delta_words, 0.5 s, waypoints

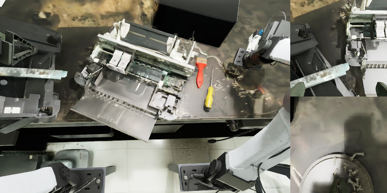R 430 517 398, 18 85 49, 94 -1 -33, 4. L -323 290 274, 25 77 58, 92 -1 -39, 92. Camera 553, 2 92 40, 100 -2 0

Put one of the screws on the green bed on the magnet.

R left 1 down 1 away 1 ccw 1 open 13 L right 0 tipaway 0
